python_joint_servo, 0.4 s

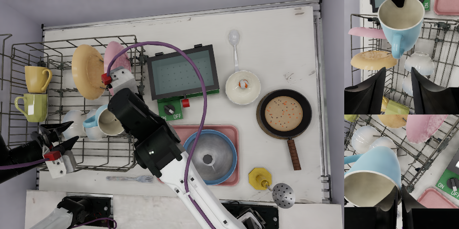R joints 39 105 104 -40 -16 20, 345 46 273, 39 68 -62, 54 -72 -44, 5. L joints -19 79 99 -71 24 65, 292 163 339, 41 -57 -71, -89 -11 -44, 38. Camera 288 -206 876, 8 19 -98, 0 -98 -19
right.servo_j([0.674, 1.825, 1.818, -0.703, -0.287, 0.351])
right.gripper.move(0.005)
left.servo_j([-0.328, 1.377, 1.733, -1.239, 0.419, 1.132])
left.gripper.move(0.038)

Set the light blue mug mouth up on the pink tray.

right.servo_j([0.673, 1.816, 1.814, -0.704, -0.287, 0.347])
right.gripper.move(0.000)
left.servo_j([-0.314, 1.379, 1.752, -1.290, 0.445, 1.154])
